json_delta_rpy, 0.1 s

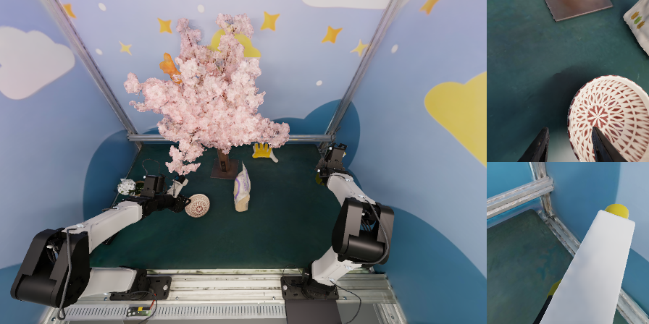R 449 -470 160, 63 -48 -62, -60 -80 1, 30. L 322 201 77, 47 -42 -78, -49 -86 16, 44. Camera -45 -55 805, 63 -1 -78, 0 -100 1

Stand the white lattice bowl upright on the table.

{"right": {"position": {"x": 8.1, "y": 0.5, "z": -3.6}, "rotation": {"roll": -0.1, "pitch": 0.0, "yaw": 0.3}, "grip": 0.21}, "left": {"position": {"x": 1.3, "y": -1.7, "z": -3.9}, "grip": 0.48}}
